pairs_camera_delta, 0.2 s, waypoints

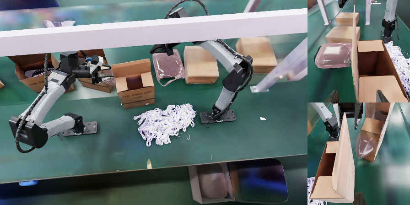R -7 -240 865, -84 36 40, -20 -90 39, 0. L -208 -147 885, 94 -5 33, 17 92 -35, 47. Camera 1048, -1 -39 -92

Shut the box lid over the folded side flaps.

R: position x=-14 y=+2 z=-5 rotation rx=-0.3 ry=+1.2 rz=+0.3 | L: position x=+14 y=-6 z=+7 rotation rx=-0.5 ry=-0.6 rz=-1.3 grip=+1
